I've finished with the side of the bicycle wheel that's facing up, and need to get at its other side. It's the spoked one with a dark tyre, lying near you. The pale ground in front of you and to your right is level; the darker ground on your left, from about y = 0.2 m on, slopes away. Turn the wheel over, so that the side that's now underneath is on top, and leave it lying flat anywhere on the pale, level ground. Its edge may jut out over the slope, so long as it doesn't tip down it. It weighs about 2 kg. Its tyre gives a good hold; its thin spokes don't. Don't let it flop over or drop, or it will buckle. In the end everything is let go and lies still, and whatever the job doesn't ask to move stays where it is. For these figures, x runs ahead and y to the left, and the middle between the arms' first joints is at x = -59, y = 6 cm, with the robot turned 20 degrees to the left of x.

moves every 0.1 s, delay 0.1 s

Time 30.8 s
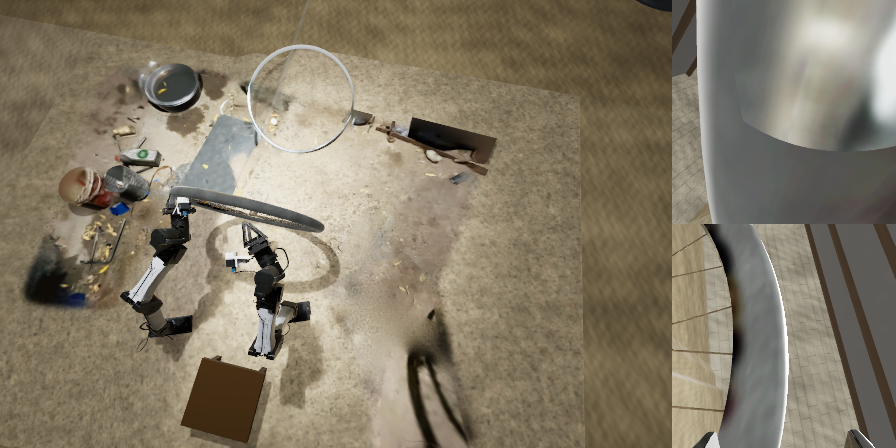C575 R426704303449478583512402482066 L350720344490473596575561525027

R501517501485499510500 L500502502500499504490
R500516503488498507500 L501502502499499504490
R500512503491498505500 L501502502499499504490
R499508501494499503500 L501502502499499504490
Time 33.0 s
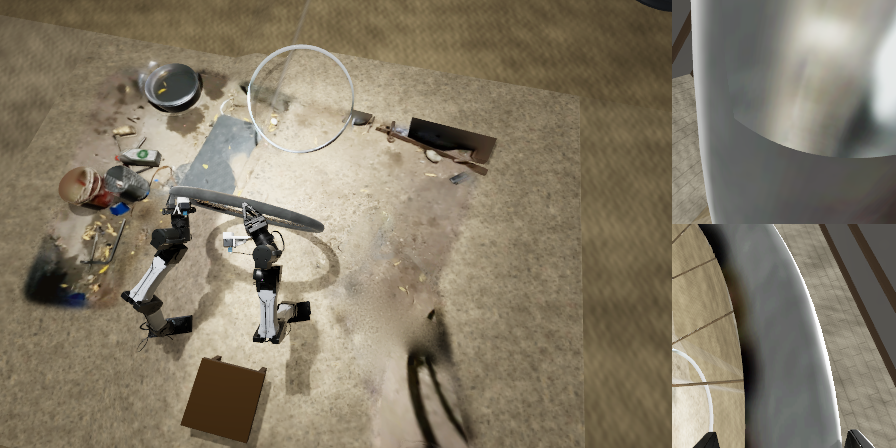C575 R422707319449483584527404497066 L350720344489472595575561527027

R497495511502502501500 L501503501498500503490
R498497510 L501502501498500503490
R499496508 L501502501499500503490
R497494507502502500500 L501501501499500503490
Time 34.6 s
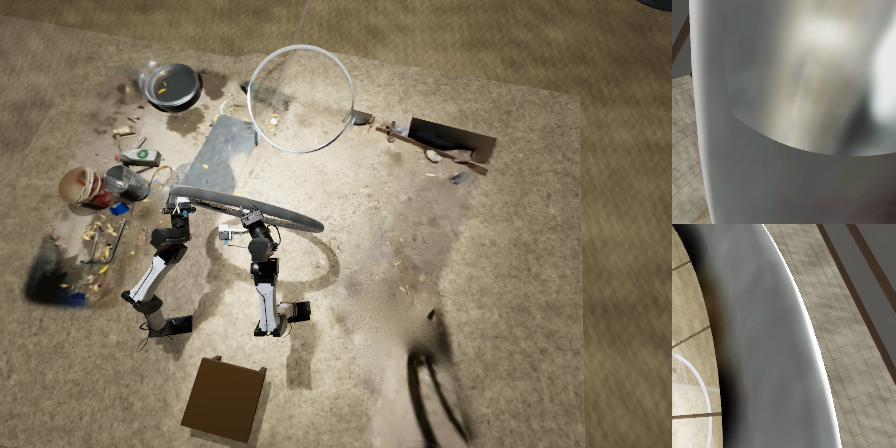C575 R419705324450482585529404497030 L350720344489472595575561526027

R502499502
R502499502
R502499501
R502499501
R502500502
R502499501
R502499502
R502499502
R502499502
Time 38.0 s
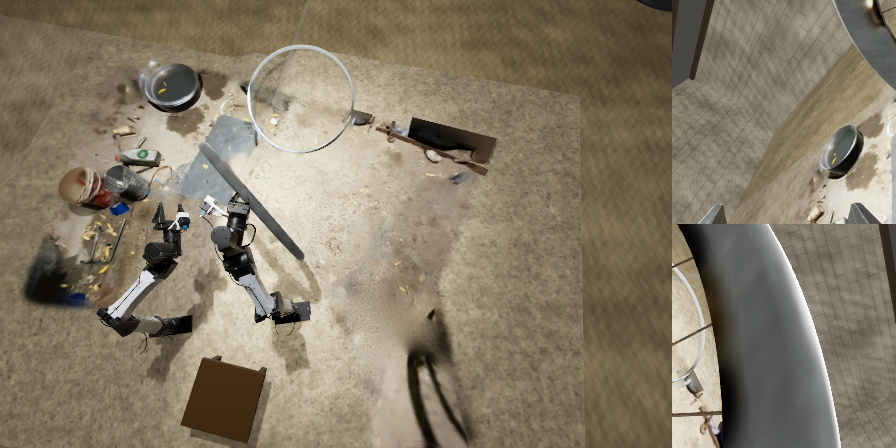C575 R422704334513494599532406490029 L337734332487482598557580522065

R560501482500525513490 L501477493512505481500
R561502479500523513490 L500487498508503485500
R560503475500522514490 L499492500505502488500
R559505472501520514490 L500496501503501492500
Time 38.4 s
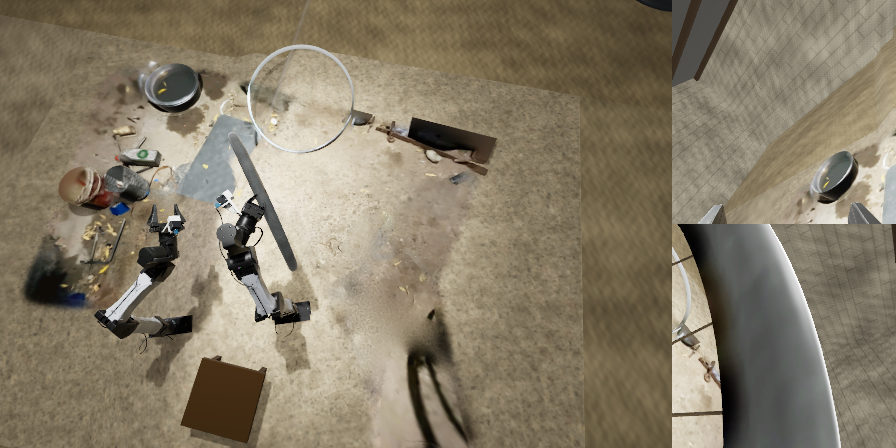C575 R436706333536498593537409484029 L337728329489475596566570526066

R557506469501519514490 L500499502502500495500
R556507468502518514490 L500500502
R555509466502517515490 L501502503
R554511466502516515490 L501504503
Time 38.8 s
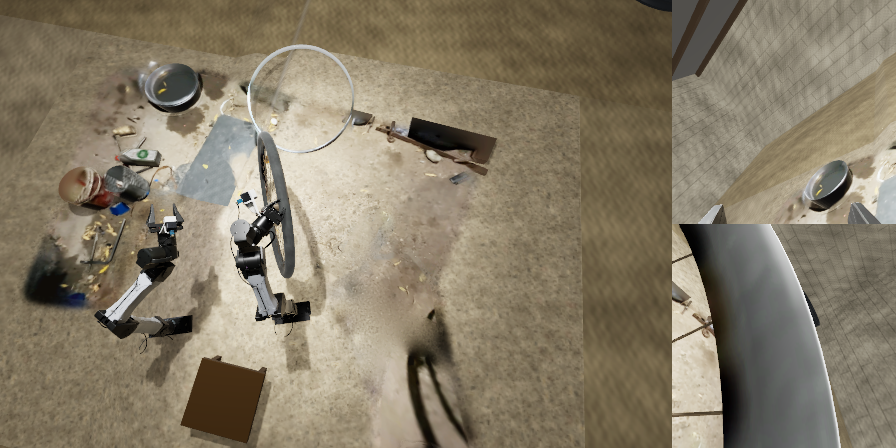C575 R456713328559508581545414476029 L337725328488472595572563527066

R553513466502515516490 L501505503
R552515468502514516490 L500505502
R550515470502512516490 L499503501
R547516474502510515490 L499502500
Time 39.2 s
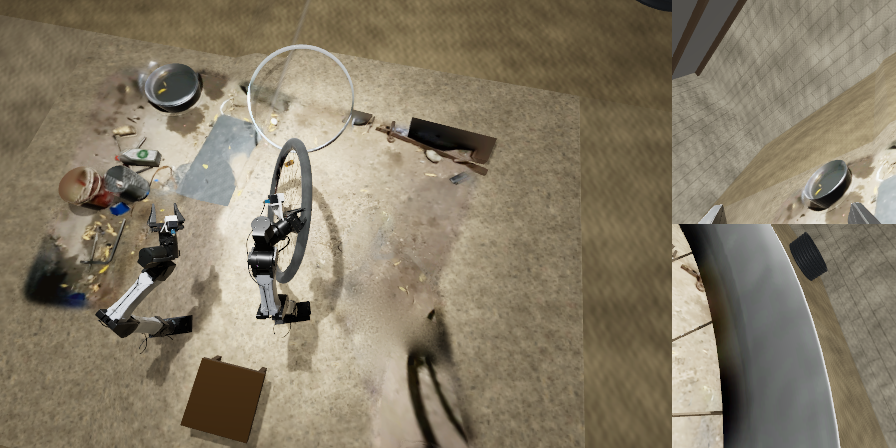C575 R475722321572521566552420469029 L337726329488472595572563527066

R545516477502509515490
R543516480503508515490
R541516482503507514490
R539516484504505514490
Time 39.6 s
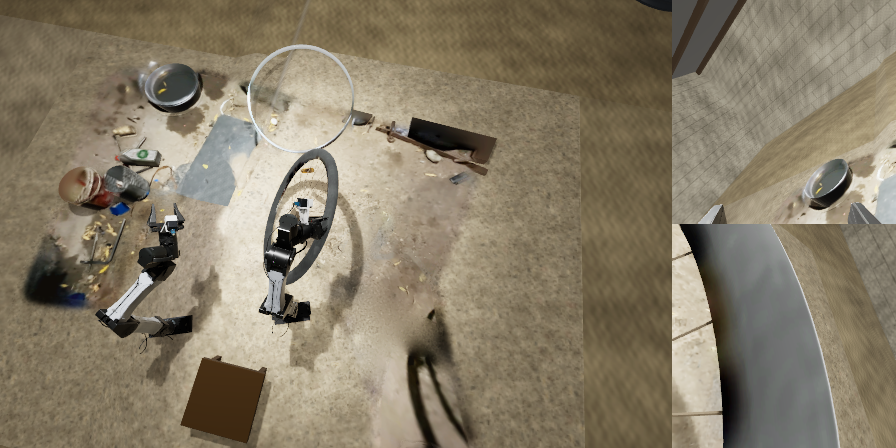C575 R491732316576535554559427465029 L337726329487473595572563528066

R538514486505504513490
R536513489506502512490
R535511492507501512490
R533511497509498511490
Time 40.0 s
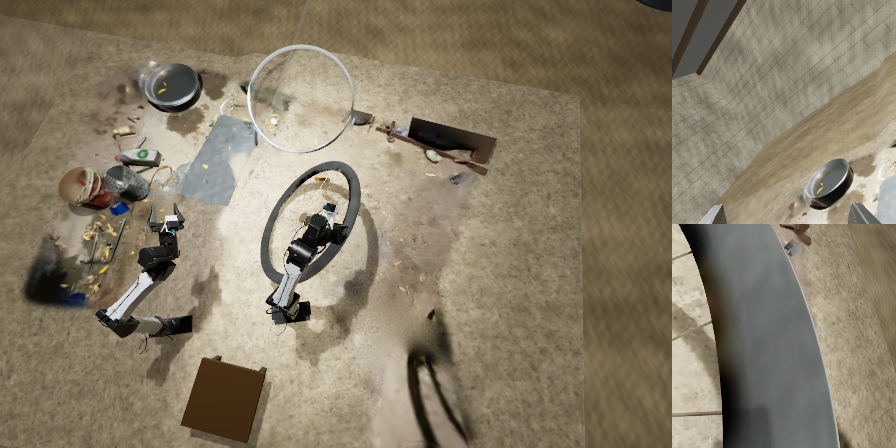C575 R511750311574555539568438461029 L337726329487473595572564528066

R532509500510497510490
R532511504512496509490
R533513508513495508490
R533517513515495508490
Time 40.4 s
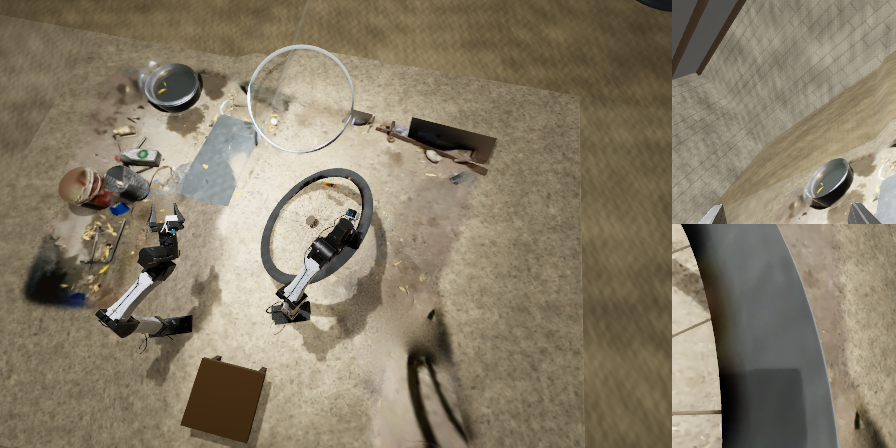C575 R524766308564569534576449460029 L337726329487473595572564528066

R534517517516494507490
R532516522518493506490
R531514526521492505490
R528514528523493505490
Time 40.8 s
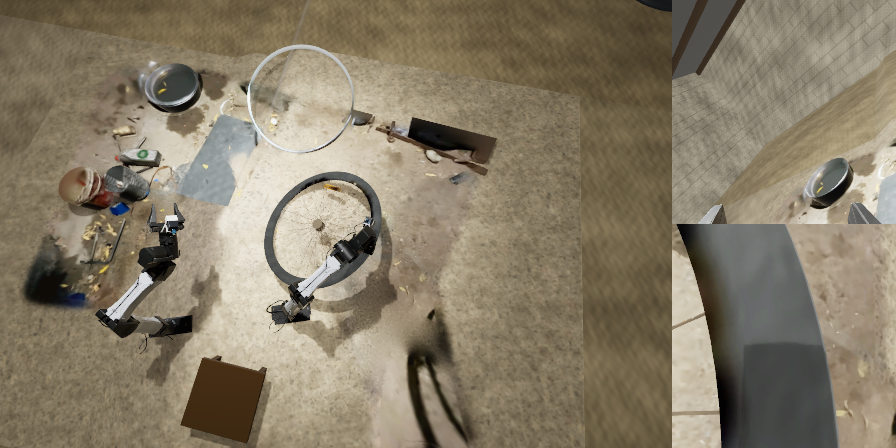C575 R536784305553579532582460460029 L337727329487473595572564528066

R526513529524493505490
R524513530524494505490
R524513531525494504490
R522513531525495504490
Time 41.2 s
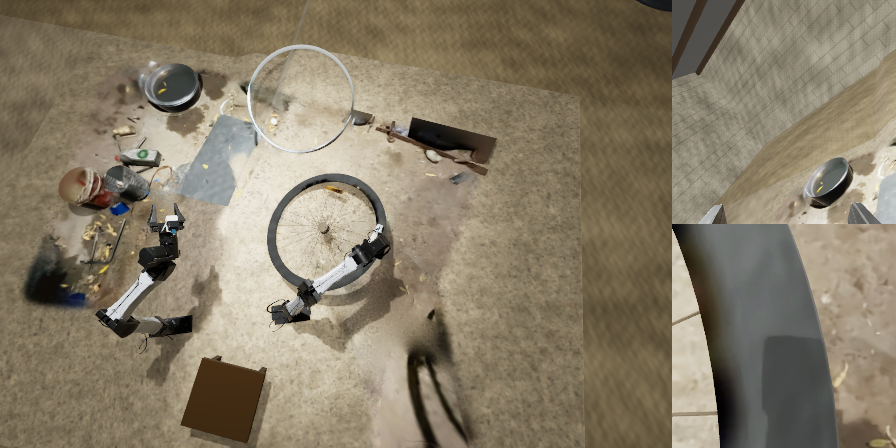C575 R547808304539584536588476460029 L337727329488473596571564527066

R521513531526496504490
R519511531525497503490
R519509531525498503490
R517503531525499502490
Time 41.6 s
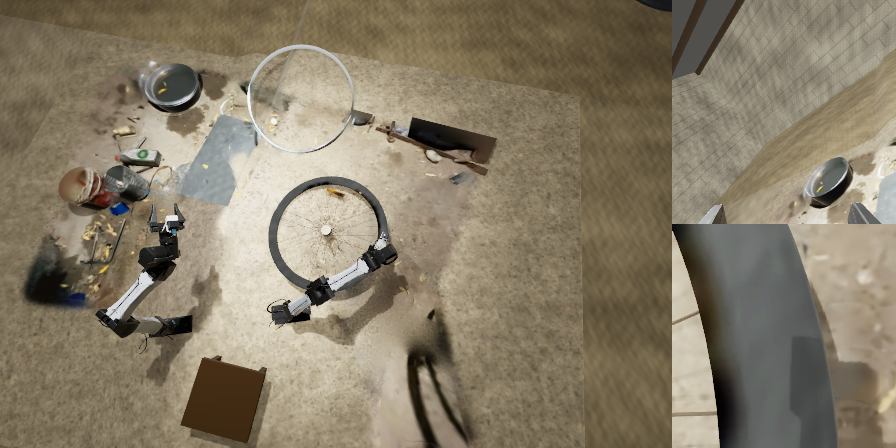C575 R552831302528586542591491459029 L337727329488473596571564527066

R516499530524500501490
R515493530524500501490
R514489530523501501490
R514488529522501501490
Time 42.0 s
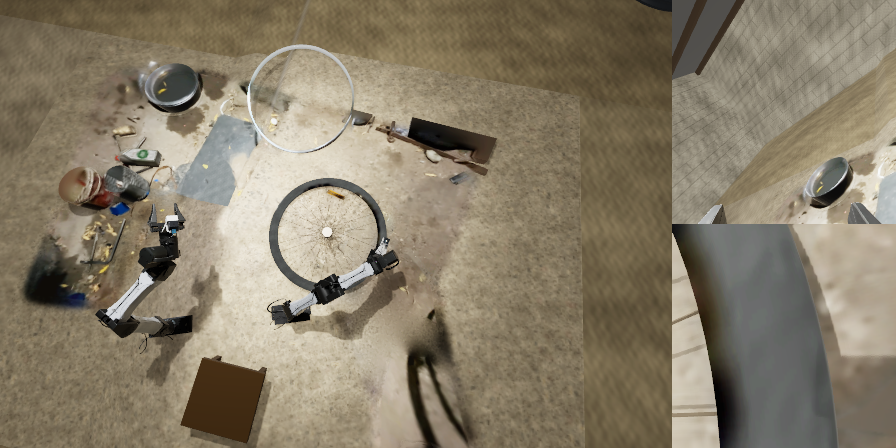C575 R554847301521586547591501459029 L337727329488473596571564527066

R514496527522502502490
R512505523521503504490
R509511520519505507490
R507513515517506508490
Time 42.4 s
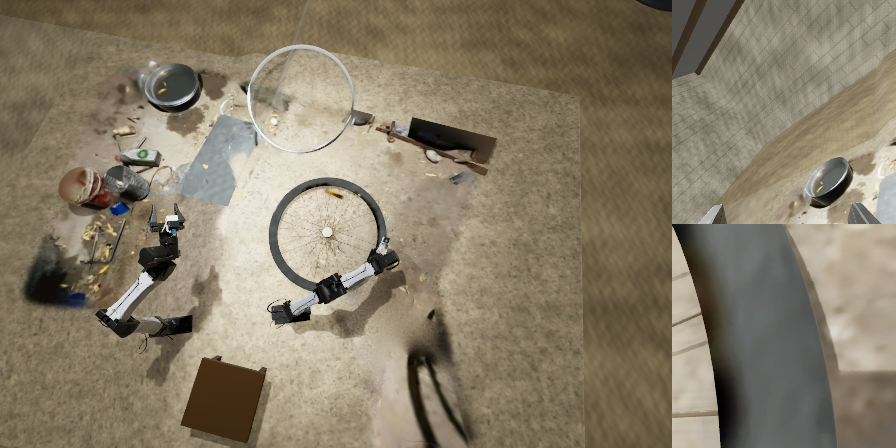C575 R555851304520582554593502462029 L337727329488473596571564527066

R506514513515506509490
R505515513514506509490
R505519512514507510490
R505519511513507510490
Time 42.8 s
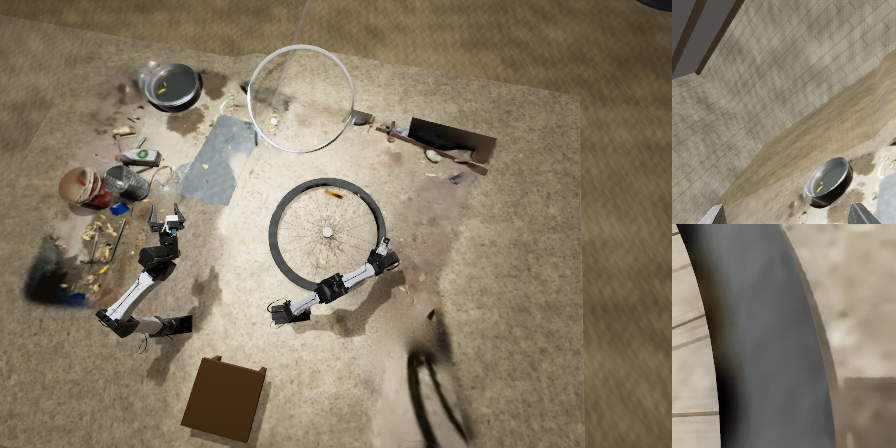C575 R556852305520580557593503463029 L337727329488473596571564527066

R505519511513507510490
R504519510512508510490
R504519509511508510490
R504519508510508510490
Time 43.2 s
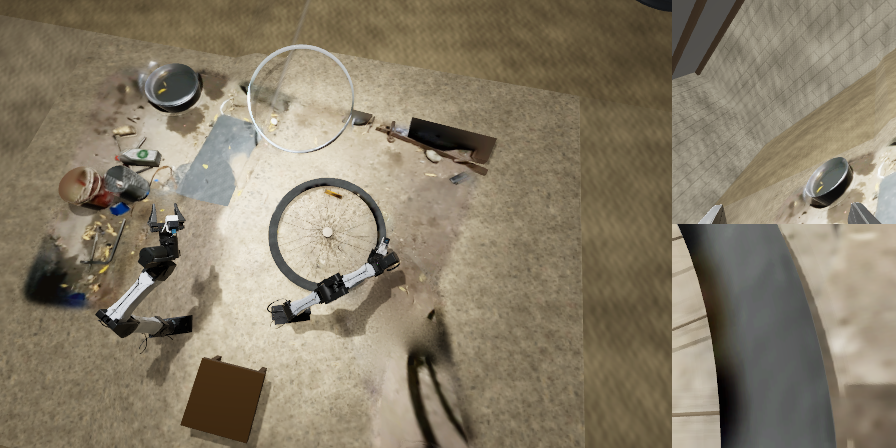C575 R556852306520578559593503464029 L337727329488473596571564527066

R504519507510508511490
R504519507509508511490
R503519506509509511490
R503519506509509511490
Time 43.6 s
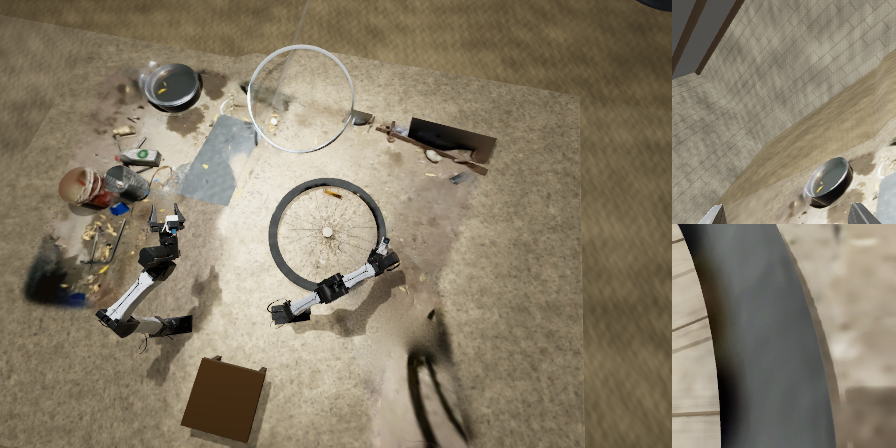C575 R556852306520577560594503465029 L337727329488473596571564527066

R503519505508509511490
R503519505508509511490
R503519505508509511490
R503519505508509511490
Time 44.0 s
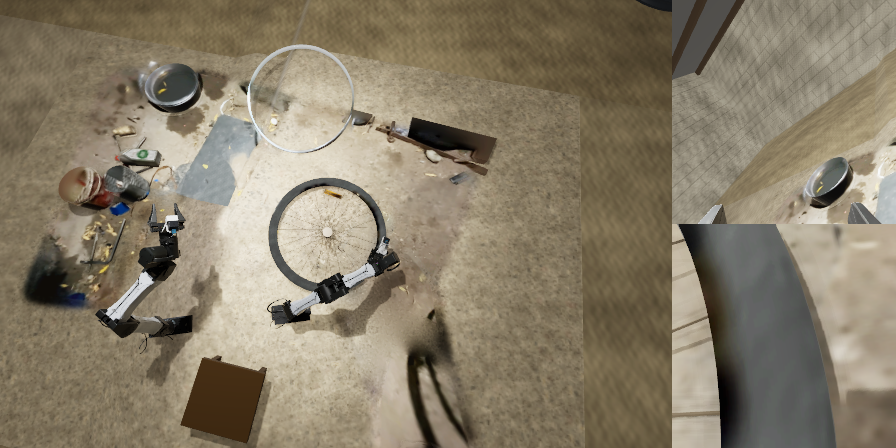C575 R556852306520577561594503465029 L337727329488473596571564527066

R501514502508509512490
R499508499508509512490
R499504499508509511538
R499500499507509512538
R498501499507509512531
R489504499505506515500
R486502497505505516500
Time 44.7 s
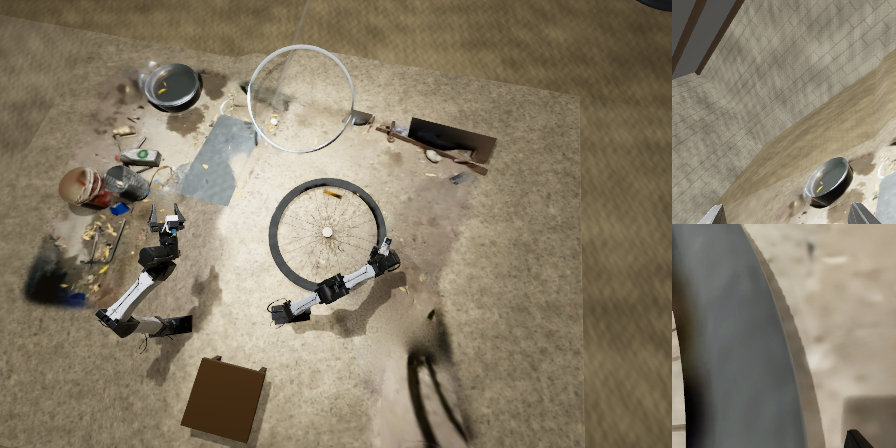C575 R560851306525574562592501462065 L337727329488473596571564527066

R484500494504504516500
R482492488504504516500
R481485481504504516500
R479473474504504516500
R478461469505504515500
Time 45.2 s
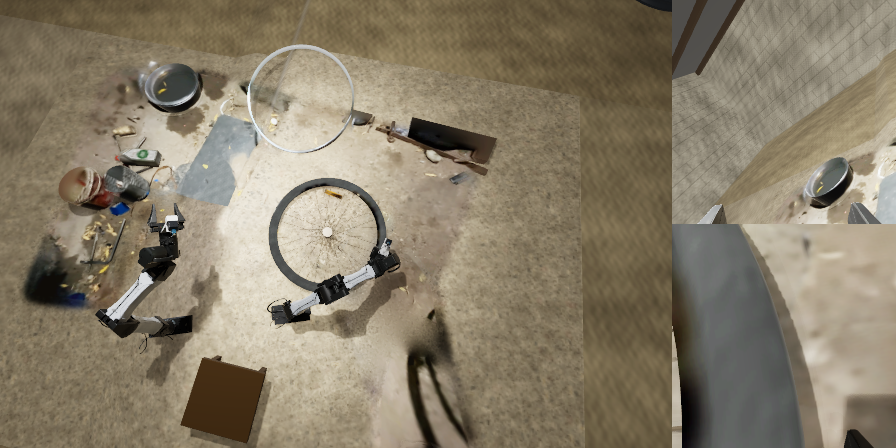C575 R559851305525575562592502461066 L337727329488473596571564527066

R478449470505503514500
R480440473506503513500
R483434481507503511500
R484432487508502510500
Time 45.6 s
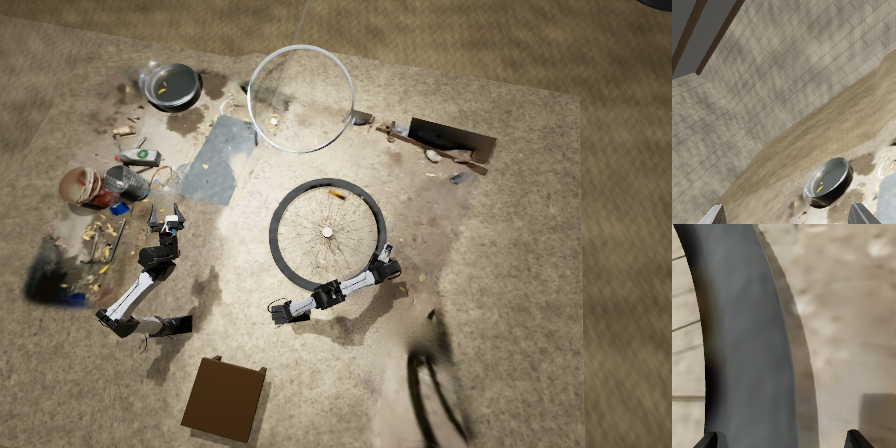C575 R557844296523577560591504459066 L337727329488473596571564527066

R481442496508501511500
R477454501508500513500
R474469504507500515500
R475477504507500515500
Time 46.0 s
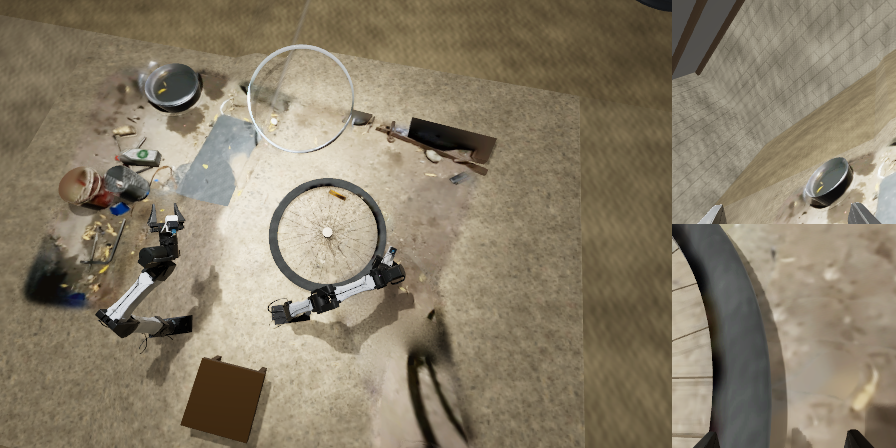C575 R559830291527576559591501458066 L337727329488473596571564527066

R477479505508501514500
R479479506508501513500
R480478506509501512500
R480478506509501512500
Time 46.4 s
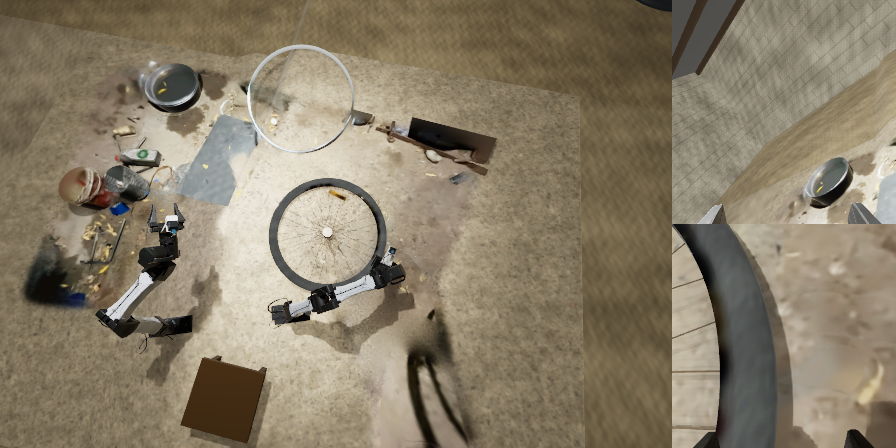C575 R558830290525577559591503458066 L337727329488473596571564527066

R481479506509501511500
R483483506508501510500
R486490505506500509500
R489498503503500508500
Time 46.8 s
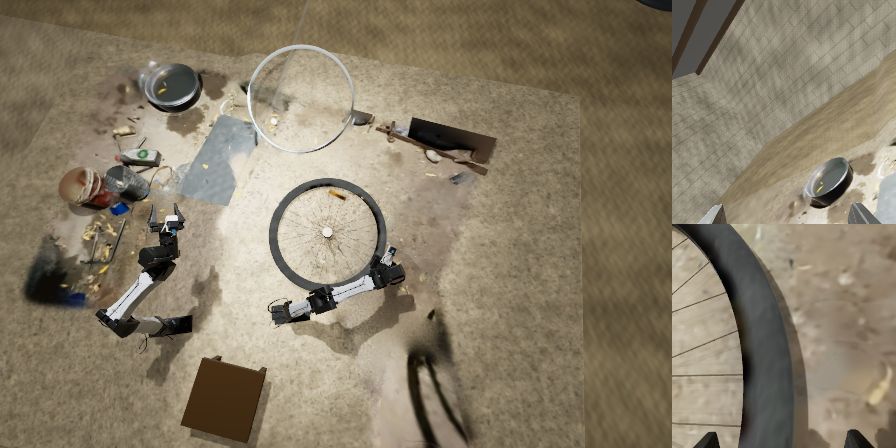C575 R556824292522575562590509457066 L337727329488473596571564527066

R493503502501499506500
R496506501500499503500
R499507500
R500508499
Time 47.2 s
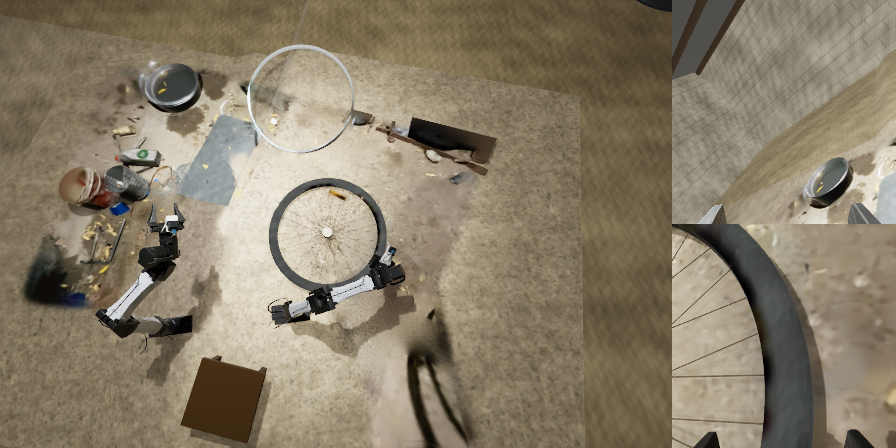C575 R553822293518574565590515458066 L337727329488473596571564527066

R501508499
R501508499
R501508499
R500508499
R500508500
R500507500
R502505499
R502504499
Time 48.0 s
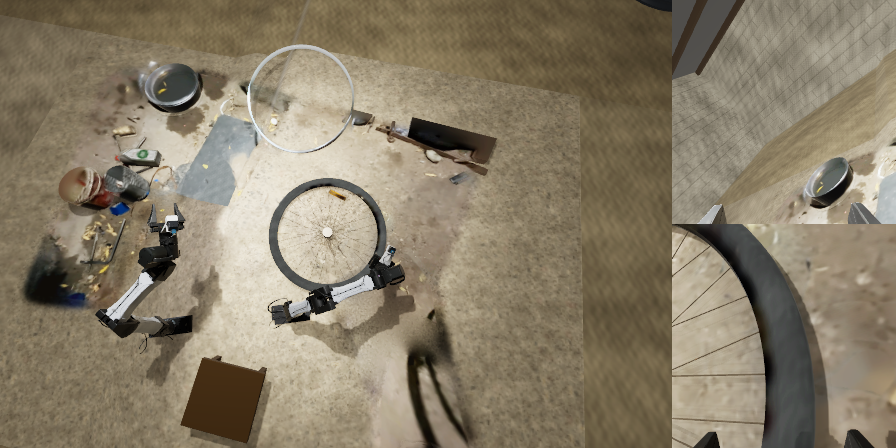C575 R553823293518574565590515458066 L337727329488473596571564527066

R501504499
R500502500
hold
hold
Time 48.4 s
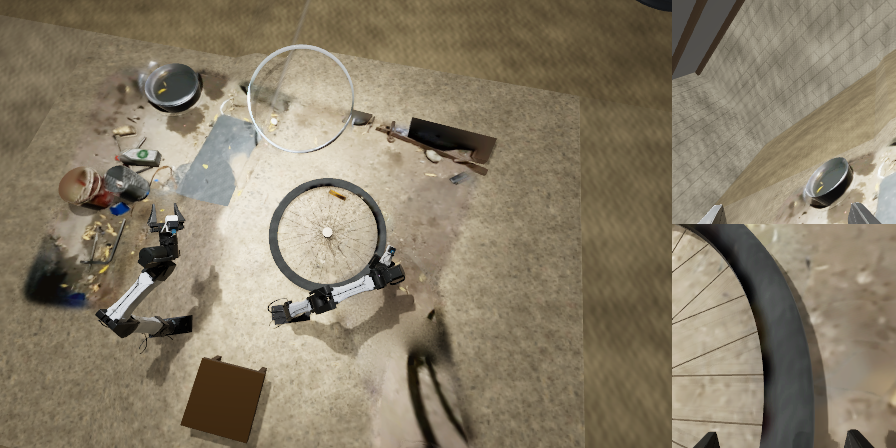C575 R553824293518574565590515458066 L337727329488473596571564527066

hold
hold
hold
hold
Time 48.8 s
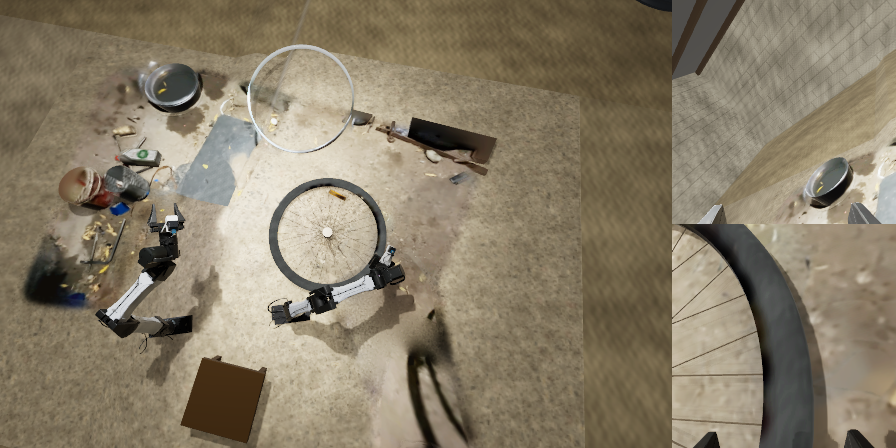C575 R553824293518574565590515458066 L337727329488473596571564527066

hold
hold
hold
hold
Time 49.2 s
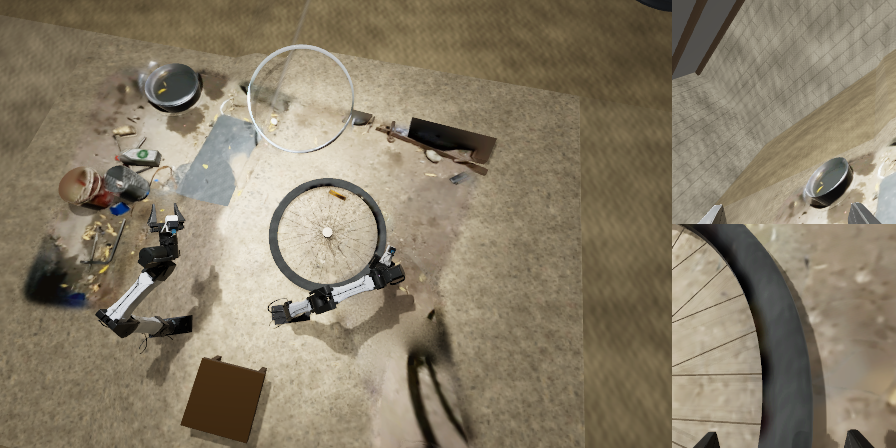C575 R553824293518574564590515458066 L337727329488473596571564527066

hold
hold
hold
hold
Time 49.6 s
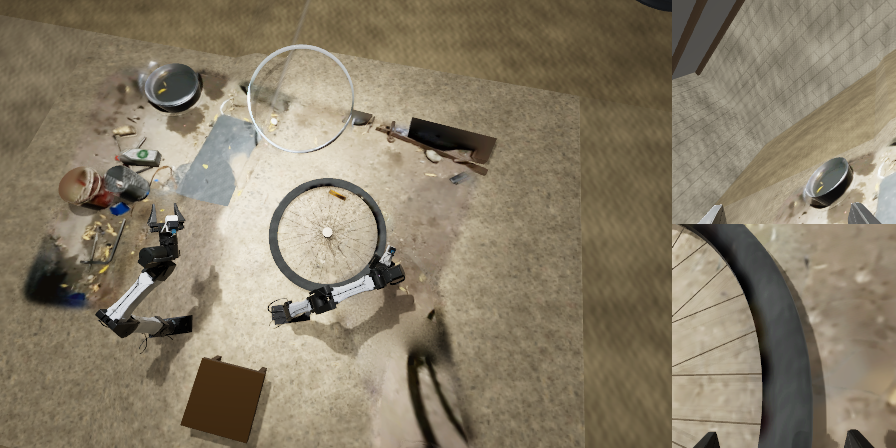C575 R553824292518574564590515458066 L337727329488473596571564527066

done
